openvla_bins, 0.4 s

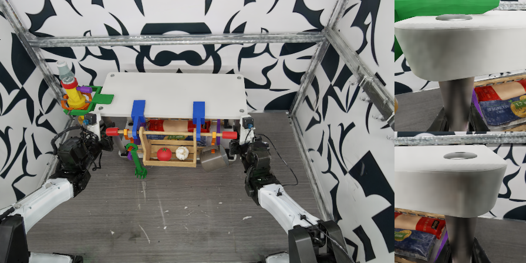R 145 -12 823, -16 -71 68, 99 -13 9, 24. L -315 -23 836, 23 -70 68, 97 19 -13, 24. Camera 889, -1 -63 -77

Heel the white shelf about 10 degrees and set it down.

128 122 133 120 128 128 0 128 122 133 121 128 128 0
